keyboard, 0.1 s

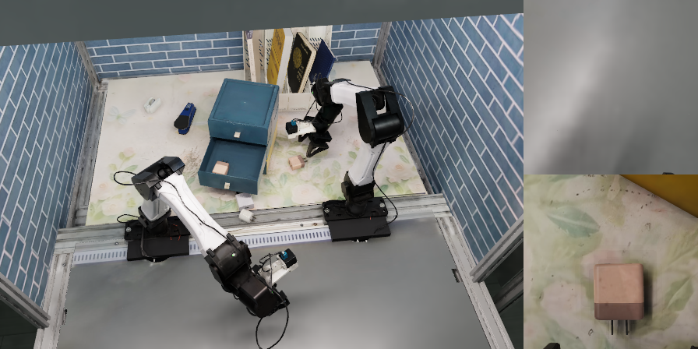R 146 1065 941, -41 91 -12, -30 -1 95, 71. L 40 1028 413, 56 81 15, 52 -20 -83, 60. Camera 1150, 0 79 61, 100 0 0

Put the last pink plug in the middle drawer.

R> a1 f2
